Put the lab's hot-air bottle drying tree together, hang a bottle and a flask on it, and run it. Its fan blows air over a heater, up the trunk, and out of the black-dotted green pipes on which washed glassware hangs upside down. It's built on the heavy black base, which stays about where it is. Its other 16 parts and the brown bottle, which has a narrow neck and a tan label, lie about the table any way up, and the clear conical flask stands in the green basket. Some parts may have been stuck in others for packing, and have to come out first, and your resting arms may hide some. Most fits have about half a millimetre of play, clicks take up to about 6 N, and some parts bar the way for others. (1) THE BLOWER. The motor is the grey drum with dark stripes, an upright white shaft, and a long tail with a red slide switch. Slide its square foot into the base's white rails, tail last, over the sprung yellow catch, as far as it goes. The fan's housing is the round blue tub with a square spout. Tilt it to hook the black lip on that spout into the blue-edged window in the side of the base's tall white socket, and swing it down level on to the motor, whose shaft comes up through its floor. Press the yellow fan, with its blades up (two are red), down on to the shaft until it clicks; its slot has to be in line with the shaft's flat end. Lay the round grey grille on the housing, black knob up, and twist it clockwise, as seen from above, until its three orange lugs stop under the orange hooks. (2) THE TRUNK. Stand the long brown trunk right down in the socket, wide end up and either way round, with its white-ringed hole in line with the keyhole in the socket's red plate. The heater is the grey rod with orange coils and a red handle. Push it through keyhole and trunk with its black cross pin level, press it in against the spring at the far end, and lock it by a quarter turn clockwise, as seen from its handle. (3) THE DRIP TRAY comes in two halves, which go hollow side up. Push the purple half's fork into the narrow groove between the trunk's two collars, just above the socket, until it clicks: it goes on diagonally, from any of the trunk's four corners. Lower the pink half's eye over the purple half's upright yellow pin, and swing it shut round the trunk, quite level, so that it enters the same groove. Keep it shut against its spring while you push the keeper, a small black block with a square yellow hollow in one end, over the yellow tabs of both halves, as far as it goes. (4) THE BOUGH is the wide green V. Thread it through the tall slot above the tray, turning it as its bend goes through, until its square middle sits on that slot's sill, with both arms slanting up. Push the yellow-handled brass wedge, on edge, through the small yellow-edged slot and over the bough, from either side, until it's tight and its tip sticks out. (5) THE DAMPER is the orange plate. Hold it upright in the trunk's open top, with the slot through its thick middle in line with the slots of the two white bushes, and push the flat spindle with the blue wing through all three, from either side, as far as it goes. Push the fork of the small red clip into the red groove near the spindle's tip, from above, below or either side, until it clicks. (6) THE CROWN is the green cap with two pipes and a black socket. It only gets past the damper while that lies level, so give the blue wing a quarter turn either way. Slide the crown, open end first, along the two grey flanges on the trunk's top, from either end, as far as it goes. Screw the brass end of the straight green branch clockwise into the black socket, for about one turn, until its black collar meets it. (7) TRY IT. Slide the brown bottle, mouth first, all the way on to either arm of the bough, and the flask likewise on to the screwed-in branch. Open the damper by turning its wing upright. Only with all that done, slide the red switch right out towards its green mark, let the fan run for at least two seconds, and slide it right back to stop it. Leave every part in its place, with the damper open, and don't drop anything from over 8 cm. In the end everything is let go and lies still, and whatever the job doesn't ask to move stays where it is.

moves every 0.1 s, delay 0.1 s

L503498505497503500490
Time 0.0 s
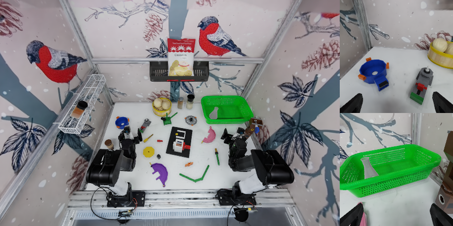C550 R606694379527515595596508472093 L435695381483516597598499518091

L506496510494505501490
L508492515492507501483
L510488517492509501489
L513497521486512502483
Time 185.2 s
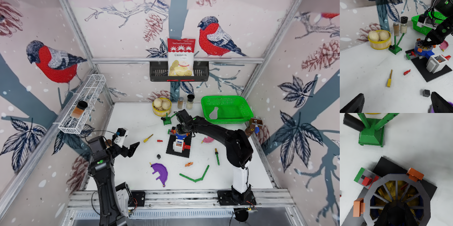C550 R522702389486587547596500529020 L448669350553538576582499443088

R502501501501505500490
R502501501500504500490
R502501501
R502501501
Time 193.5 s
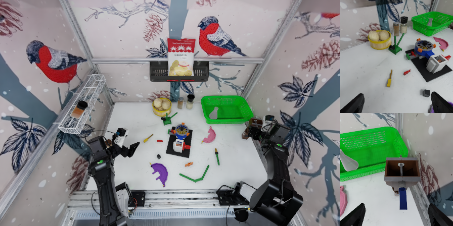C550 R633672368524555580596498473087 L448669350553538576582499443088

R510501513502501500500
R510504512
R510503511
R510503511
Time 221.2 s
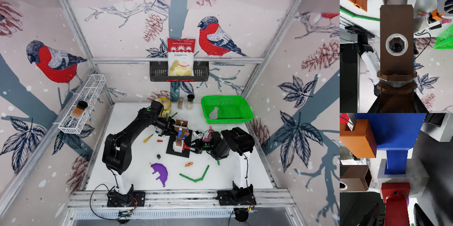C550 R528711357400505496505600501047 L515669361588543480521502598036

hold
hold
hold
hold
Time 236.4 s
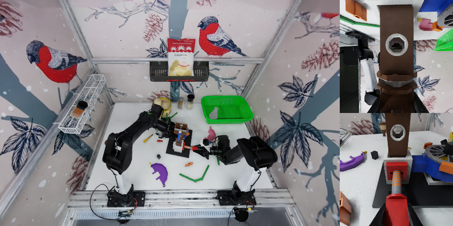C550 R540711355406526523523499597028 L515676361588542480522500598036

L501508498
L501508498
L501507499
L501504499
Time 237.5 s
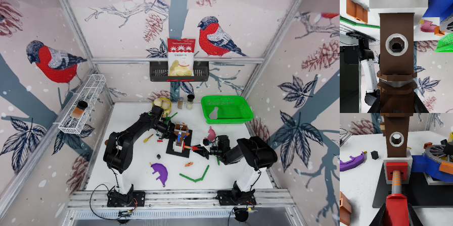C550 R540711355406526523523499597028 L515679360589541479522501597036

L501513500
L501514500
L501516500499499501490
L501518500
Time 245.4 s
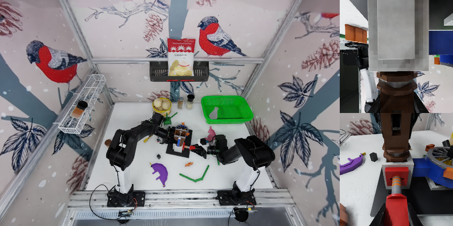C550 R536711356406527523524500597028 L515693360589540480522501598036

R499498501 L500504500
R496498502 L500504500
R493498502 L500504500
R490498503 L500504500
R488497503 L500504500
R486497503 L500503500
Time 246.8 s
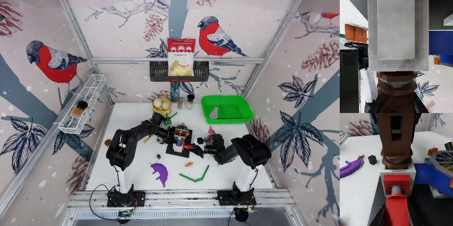C550 R531710357406526523524500597027 L515693360589540480521501598036

R489498503 L500504499
R491498502 L500503499
R496499501 L500504499
L500504499
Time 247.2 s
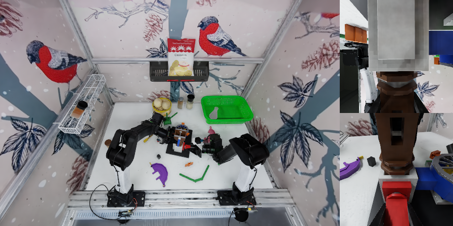C550 R528710358406527523523499597027 L515693360589540480521501598036

L500504499
L500504499
L500504499
L500504499
L500504499
L500504499
L500504499
L500504499
L500504499
R499499500 L500504499
R498499501501500501490 L500504499
R497499501 L500504499
R496499501 L500504499
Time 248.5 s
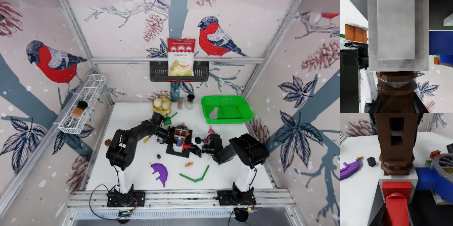C550 R528710358406526523523499597028 L515693360589540480521501598036

R495499501 L500504500
R493499501 L500504500
R494499501 L500504500
R494499501 L500504499
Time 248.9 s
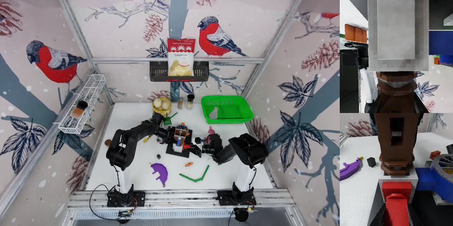C550 R528710358406526523523499597027 L515693360589540480521501598036

R494499501 L500504499
R494499501 L500504499
R494499501 L500504500
R495499501 L500504499
R495499501 L500504499
R495499501 L500504499
R495499501 L500504499
R495499501 L500504500
R495499501 L500504499
R495499501 L500504500
R495499501 L500504499
R493499501 L500504499
R492499502 L500504499
R492499502 L500504499
R492499502 L500504499
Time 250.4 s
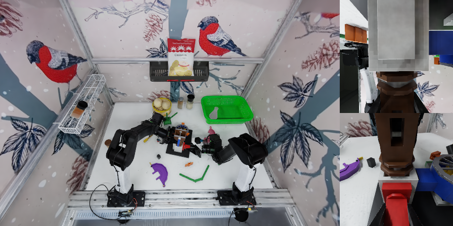C550 R528710358406526523524499597027 L515693360589540480521501598036

R492499502 L500504500
R493499502 L500504499
R493500502 L500504499
R493499502 L500504499
R493499502 L500504499
R493499502 L500504499
R493499502 L500504499
R493499502 L500504499
R493500502 L500504499
R493499502 L500504500
R493499502 L500504499
R493499502494500502490 L500504499
R493499501488500503490 L500504499
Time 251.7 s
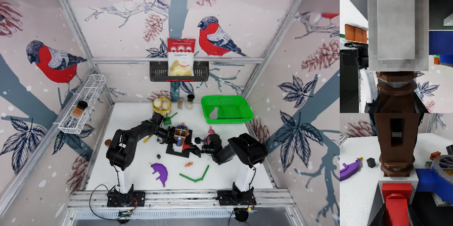C550 R527710358406525523524500597027 L515693360589540480521501598036

R493499501482500504490 L500504499
R493499501478499505490 L500504499
R494499501475499505490 L500504499
R494499501474499506490 L500504499
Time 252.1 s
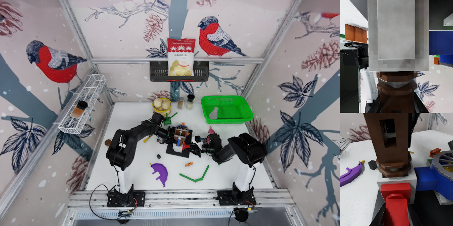C550 R527710358405525520524513596027 L515693360589540480521501598036

R494499501474499506490 L500504499
R494499500474499506490 L500504499
R495499501475499505490 L500504499
R495499501475498505490 L500504499
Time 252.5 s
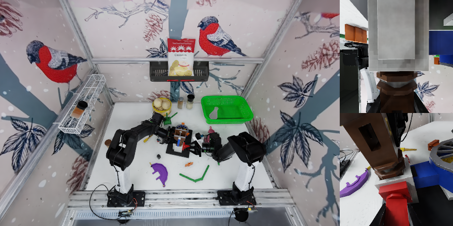C550 R527710358404522514522537590027 L515693360589540480521501598036

R495499500475498505490 L500504499
R495499500475498505490 L500504499
R496499500476498505490 L500503499
R496499501476498505490 L500504499
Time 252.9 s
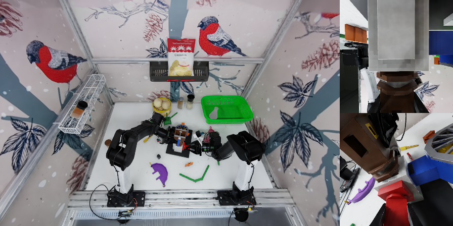C550 R527710358403520510520555581027 L515693360589540480521501598036

R496499501476498505490 L500504499
R496498501477498505490 L500504499
R496498501477498505490 L500504499
R497498501477498505490 L500504499
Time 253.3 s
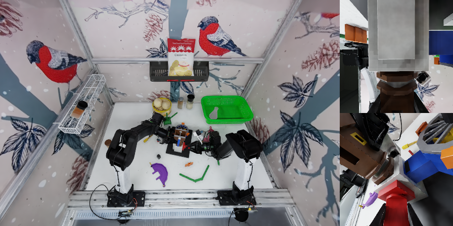C550 R527710358401516505515574565027 L515693360589540480521501598036

R497498501477498505490 L500504499
R497498501478498505490 L500504500
R497498501478499505490 L500504499
R497498502478499505490 L500504499
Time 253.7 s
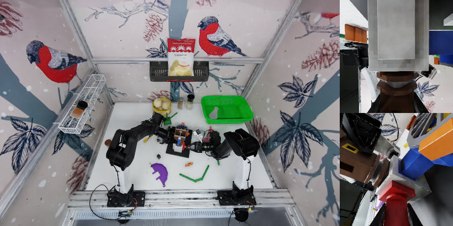C550 R527710358401511502511587547027 L515693360589540480521501598036

R497498501478499504490 L500504499
R497498501478498504490 L500504499
R497498501478498504490 L500504499
R497498502479498504490 L500504499
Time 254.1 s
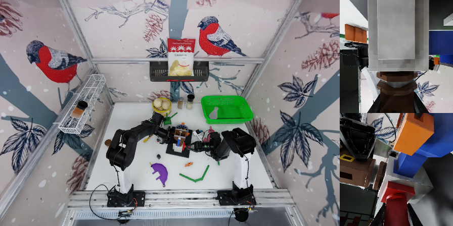C550 R527710358400507500507595530027 L515693360589540480521501598036

R497498501479498503490 L500504499
R497498501478498502490 L500504499
R497498501478498501490 L500504499
R497499501478498500490 L500504499
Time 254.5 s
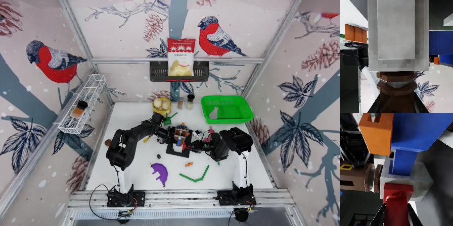C550 R527710358400504498504599511027 L515693360589540480521501598036

R497499501484498500490 L500504500
R497499502487499499490 L500504499
R497499502491499499490 L500504499
R497499502492499499490 L500504499
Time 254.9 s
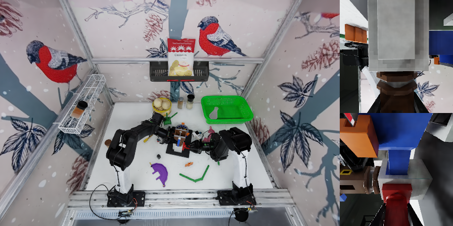C550 R527710357400503498503600503027 L515693360589540480521501598036

R497499502493499499490 L500504499
R497499501493499499490 L500504499
R497499501494499499490 L500504499
R497500502495499499490 L500504499
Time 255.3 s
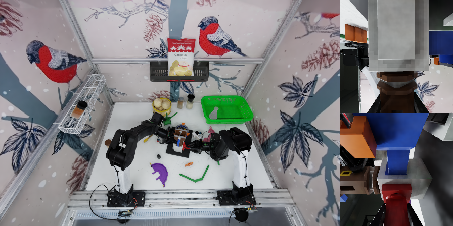C550 R527710357400503497503600501027 L515693360589540480521501598036

R497499502495500499490 L500504499
R497499501496500499490 L500504499
R497500502496500499490 L500504499
R497500502496500499490 L500504499
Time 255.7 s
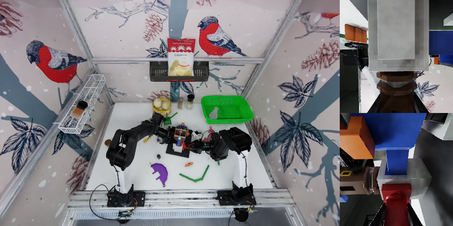C550 R527710357400503496503600500027 L515693360589540480521501598036

R497500502496500499490 L500504499
R497500502497500499490 L500504499
R497499502497501499490 L500504499
R499500501498501500490 L500502500
R501500500500501500490 L500500500
R500500500500501500519 L500500500500500500518
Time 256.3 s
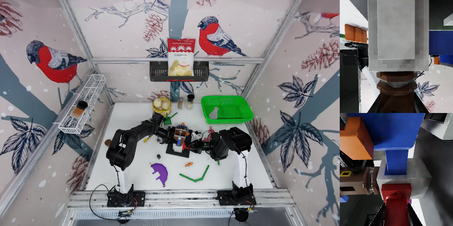C550 R527710357400503496503600499028 L515693360589540480521501598036

R500500500500501500519 L500500500500500500517
R500500500501501500517 L500500500500500500516
R502501498 L496494502
R504502498503500500500 L493492505499498497500
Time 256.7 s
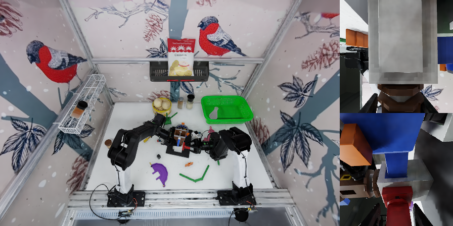C550 R526710358400503497503600496045 L517695359588543478524500597052

R504502497504500500500 L494492504499498497500
R509503496504502499500 L485488505498499498500
R515503495504505498500 L478484504
R517502494504507497500 L472480505
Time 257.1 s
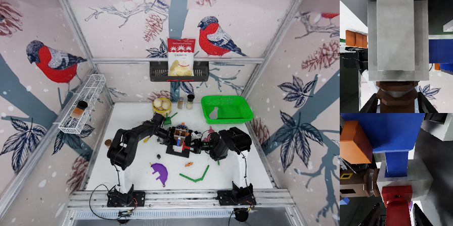C550 R528710357400504498504600498045 L512694362588543481521501598052

R517501497503508497500 L472478504500502497500
R513502498502507497500 L475480500500502497500
R511504498501506497500 L480484497498503498500
R509505498500505497500 L485488496497503498500
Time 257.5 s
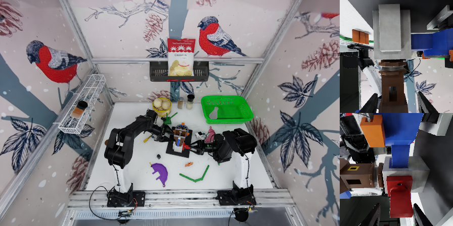C550 R532709356400506505506600501045 L504690364588543482521499598052

R511504498499506497500 L492489496498503498500
R512503498499507497500 L497492496498502497500
R512503497499507497500 L500493496498501497500
R512503498499507497500 L501493498498501497500
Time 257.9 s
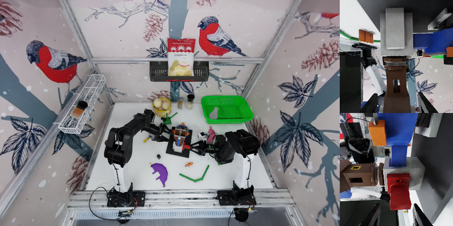C550 R535708356401508512508600501045 L502689363588543480522500597052

R511503498499507497500 L501494499
R512503498498507496500 L501494499
R509503498498506497500 L501495500
R507504498499504498500 L501496500
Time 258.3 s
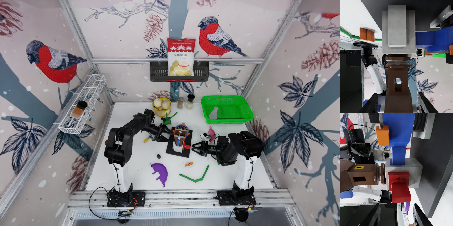C550 R537707356402510518510599500045 L503688363589541479523501597052

R504507498498502498500 L500497501
R504507497
R503506498
R503506497
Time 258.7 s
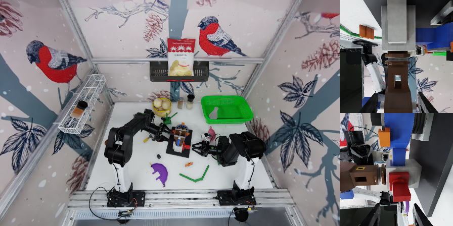C550 R537708356402511519511599500045 L503687363589540479523501597052

R502504498
R502503498
hold
hold
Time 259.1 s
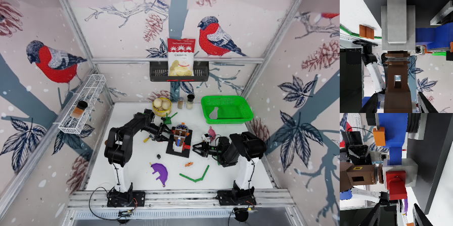C550 R538709355403512519512599498045 L503687363589540479523501597052

hold
hold
hold
L489500490504503503500
L477499481508505506500
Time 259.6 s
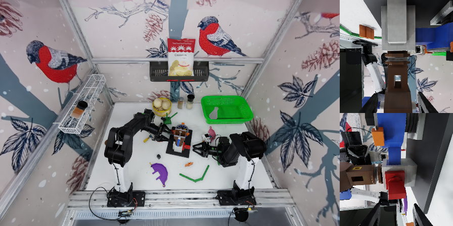C550 R538709355403512519512599498045 L501687363589541478524500597052

L474499478508506507500
L469497471511507508493
L467495465512509509493
L465495462513510510495
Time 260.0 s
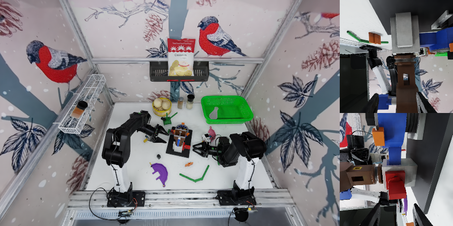C550 R538709355403512519512599498045 L494687358586546478528494596046

L463496462514512511495
L463498460515513513500
L468500463513513512500
L471502463514514513500
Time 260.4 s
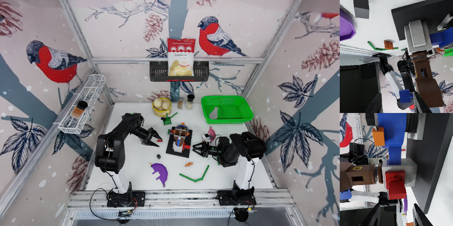C550 R538709355403512519512599498045 L483686349579558478538482591041

L473505465516515514500
L475508465518516516493
L477509468519517517493
L480510472520517517492
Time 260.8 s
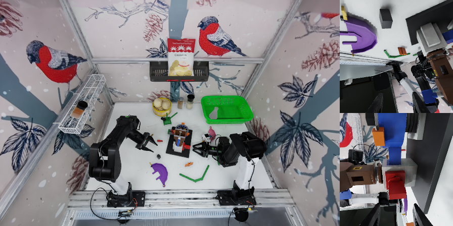C550 R538709355403512519512599498045 L476686340569570480552472581034

L483513475520517517500
L485515478521516517494
L487515482522517517500
L487514486523516517495
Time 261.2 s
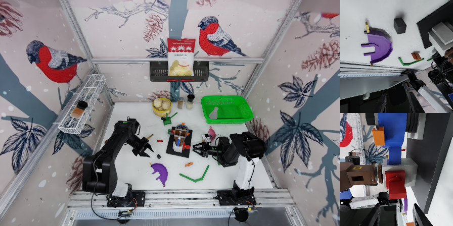C550 R538709355403512519512599498045 L473689333557580483566468568027

L488514489524516517500
L487515490524515517500
L487514491524515517500
L488514493524514517500
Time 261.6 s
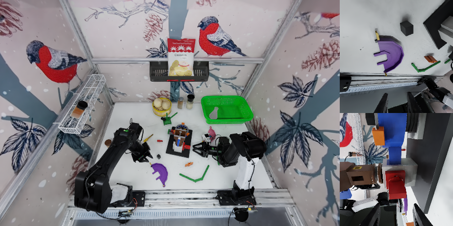C550 R538709355403512519512599498045 L471693327543590493581465547025

L489513494525514517500
L490513494525514517500
L492513496525513516500
L495513497526512516500
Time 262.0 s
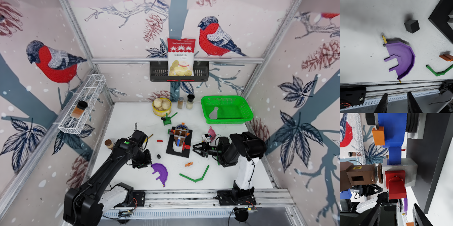C550 R538709355403512519512599498045 L470697320530595504592470524025

L499514498526511516500
L506514499526509515500
L512514501527507514500
L521514503526504511500
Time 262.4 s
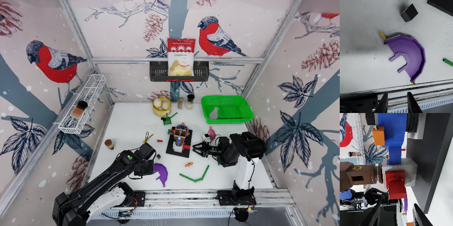C550 R538709355403512519512599498045 L473701314519597515598480501025

L528513505526501508500
L527509510523497505500
L528509510521496503500
L526507511520496501500
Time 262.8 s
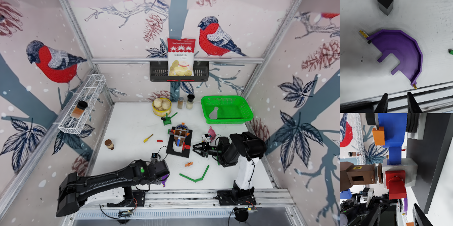C550 R538709355403512519512599498045 L481707310510596528599493488025

L526504509518497499500
L519500510515497497500
L518497510514497496500
L518495509513498495500
